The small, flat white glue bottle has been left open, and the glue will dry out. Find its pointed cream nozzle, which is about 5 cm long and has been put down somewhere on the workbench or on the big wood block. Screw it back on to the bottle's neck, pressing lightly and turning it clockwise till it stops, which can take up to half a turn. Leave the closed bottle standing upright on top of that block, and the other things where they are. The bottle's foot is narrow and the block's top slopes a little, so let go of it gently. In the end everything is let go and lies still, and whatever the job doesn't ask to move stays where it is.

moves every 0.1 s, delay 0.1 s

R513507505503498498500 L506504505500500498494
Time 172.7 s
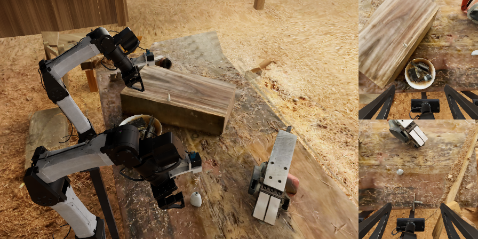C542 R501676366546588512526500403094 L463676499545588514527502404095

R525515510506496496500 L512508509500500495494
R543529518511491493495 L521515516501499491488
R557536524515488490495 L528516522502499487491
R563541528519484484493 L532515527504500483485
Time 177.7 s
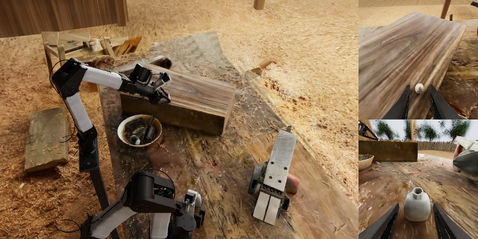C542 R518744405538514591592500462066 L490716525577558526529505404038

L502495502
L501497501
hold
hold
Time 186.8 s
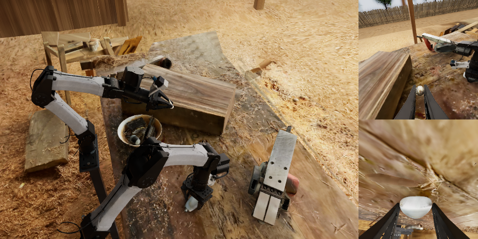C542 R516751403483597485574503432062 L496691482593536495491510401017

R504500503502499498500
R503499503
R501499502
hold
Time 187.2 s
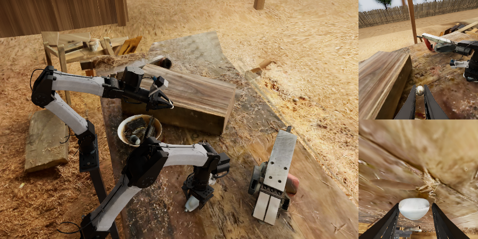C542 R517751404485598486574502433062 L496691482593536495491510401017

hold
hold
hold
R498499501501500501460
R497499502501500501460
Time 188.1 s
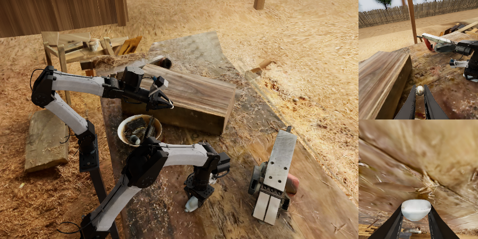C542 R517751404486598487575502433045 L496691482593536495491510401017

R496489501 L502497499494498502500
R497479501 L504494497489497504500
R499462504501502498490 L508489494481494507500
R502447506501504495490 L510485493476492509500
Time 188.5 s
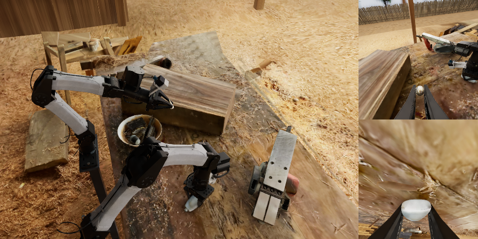C542 R518748406486598489575503433045 L497688481592538493493499400017

R508440515505512484490 L509487492472490512500
R513439522509519475490 L506491492470488514500
R516445529515524469490 L504494492469487516500
R521454533519528466490 L503496491468486517500
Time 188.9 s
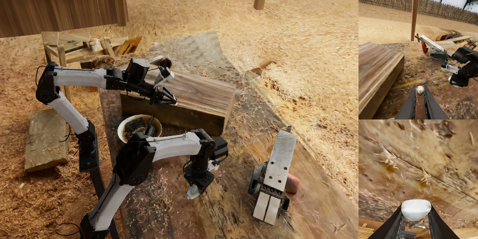C542 R519731414508600501565496424045 L500682477589545490502473404017

R525461536524530467490 L501497491469485517500
R530462538528531467490 L499497490469484518500
R530458539533531468490 L497497490470483518500
R529451540537531469490 L497496491471482518500
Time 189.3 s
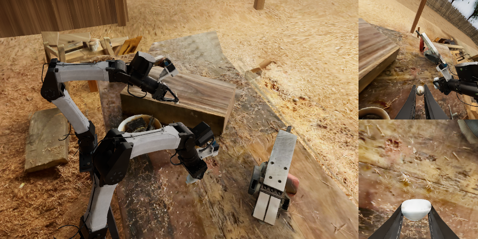C542 R520725422532594516547499412045 L501678473584552487517450415017

R527445540541529471490 L495497491472481519500
R525441540544528472490 L493498491472481520500
R522439537548526475490 L491499490473480520500
R518437534550524477490 L489500490474479520500
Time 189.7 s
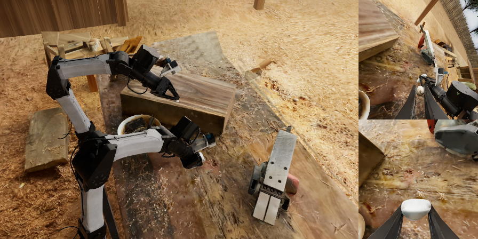C542 R521715434558572538527527408045 L501672469578561484540433437017

R515433531553522479490 L487501490475478521500
R511428529555520481490 L487500491475478521500
R506425524558517483490 L485501492476477522500
R501423520559514484490 L483502492477476522500
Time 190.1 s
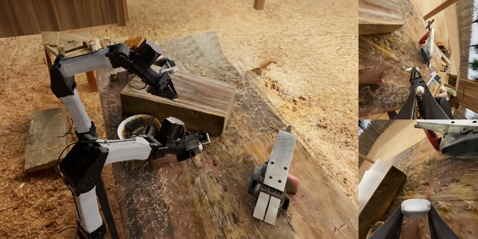C542 R520706442570548553520558421045 L499668465572568482557429460017

R495421513560511486490 L480503491478476523500
R490419510561509488490 L478504491479475523500
R485417504562506490490 L477504492480474523500
R481416499563503491490 L475505493481473524500
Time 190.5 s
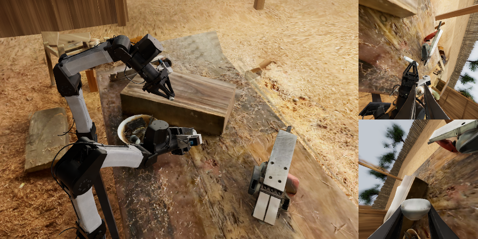C542 R514693448576511564521589460045 L494664460563575480576435492017

R476419493563500493490 L474506494482473524500
R473422489563498494490 L472507494482472524500
R474431486557496495490 L473510496485474523500
R477443483550496496490 L474510497488477521500
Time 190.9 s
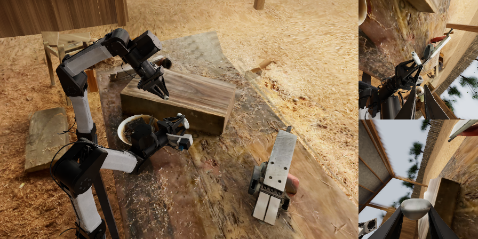C542 R505679449573479565525597504045 L489662456556581480583447517017

R488461483535498498490 L481511501493483517500
R495473485524500499490 L486512503497489513500
R501480488515502499490 L491513504499493510500
R502487492510502500490 L494512504500496507500
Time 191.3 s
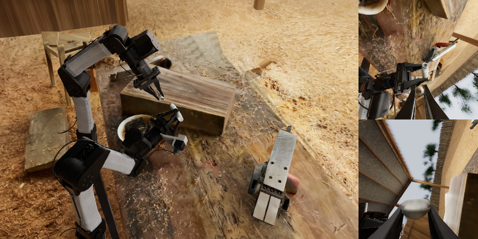C542 R502671446571462559526592528045 L485662456550584480585457530017

R503493494507502500490 L496510503501497506500
R503494495506502500490 L496510503501498506500
R503496496505502500490 L497509503501498505500
R502497498503501500490 L498507502501499504500
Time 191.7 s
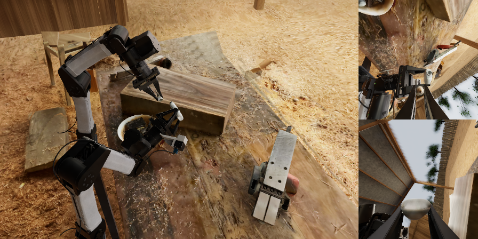C542 R502670445572459557527591532045 L484663456547586481586460532017

R501497499 L499504501
R501497500 L499502501
R501498501
hold
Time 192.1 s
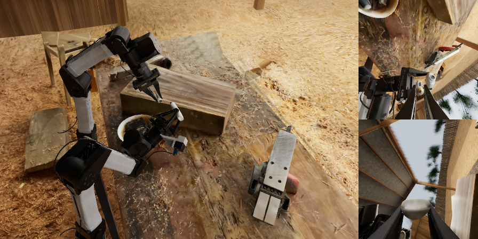C542 R502669444572458556527590533045 L484664456546587482586461532017

hold
hold
hold
hold
hold
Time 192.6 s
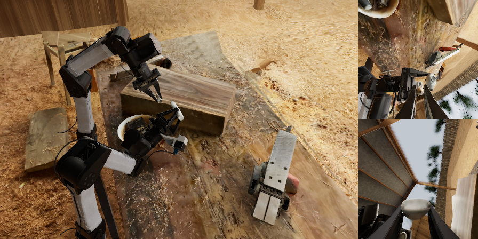C542 R502669444572458555527590534045 L484665456545587482586462532017

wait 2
L506500503
L511501506
L517503510501501500500
L521504514
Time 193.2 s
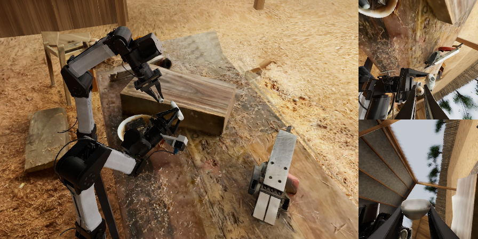C542 R502669444572458555527590534045 L487665457545587483586462532017

L515503512
L511503510
L508502507
L506500504
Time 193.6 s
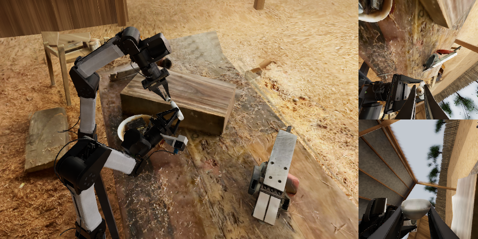C542 R502669445572458556527590534045 L492667462545588485586461532017

L505500500
L503500496
L502499494
L502500493
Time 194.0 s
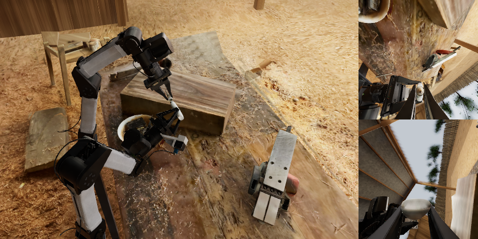C542 R502669445572458556527590533045 L493667462545588485586461532017

L503500493
L504501491
L505501489
L506502488
L507501489
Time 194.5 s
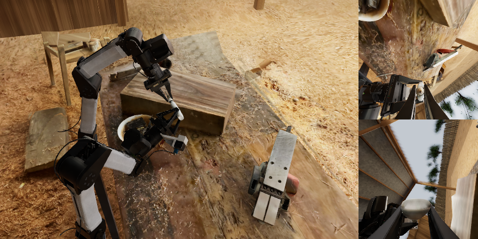C542 R502669445572458556527590533045 L493668460544588484587462531017

L508502489
L507502490
L505501492
L503500495
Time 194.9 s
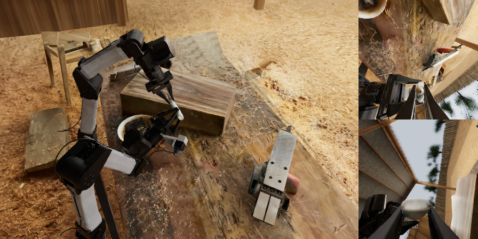C542 R502669445572458556527590533045 L495668458545588484587462531017

L502499495
L502499495
L502499495
L502499495
L502499496
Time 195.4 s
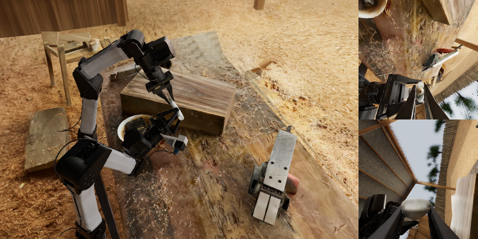C542 R503669445572458556527590533045 L495668458545588485587462532017

L502499496
L502500497
L501500498
L501500498
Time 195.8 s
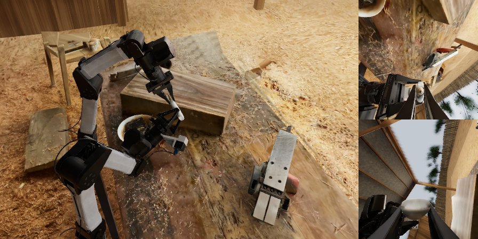C542 R503669444572458555527590533045 L496668458545588484586461532017

L501500498
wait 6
R499500501499499502490 L501501497501501498500
R499501501498499503490 L502501495502502496500
R498500501497498506490 L502500495504502493500
R495495501497496507490 L498495495505503489500
R493492501498494509490 L496491495505505485500
